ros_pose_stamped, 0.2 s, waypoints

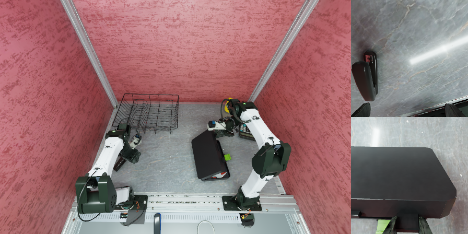R 319 -185 191, -5 45 -89, 99 10 -1, 24. L 207 313 114, 1 -1 -100, -42 -91 0, 80. Camera -113 58 898, 62 0 -78, 1 -100 1
right_pose: {position: {x: 0.3187, y: -0.1850, z: 0.1912}, orientation: {x: -0.652, y: -0.721, z: -0.154, w: 0.176}}
right_gripper: {position: 0.0240}
left_pose: {position: {x: 0.2072, y: 0.3126, z: 0.1136}, orientation: {x: 0.976, y: -0.216, z: 0.005, w: 0.003}}
left_gripper: {position: 0.0797}

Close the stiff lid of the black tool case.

right_pose: {position: {x: 0.3199, y: -0.2177, z: 0.1615}, orientation: {x: -0.635, y: -0.708, z: -0.204, w: 0.232}}
right_gripper: {position: 0.0176}
left_pose: {position: {x: 0.2071, y: 0.3125, z: 0.1134}, orientation: {x: 0.976, y: -0.216, z: 0.004, w: 0.002}}
left_gripper: {position: 0.0796}
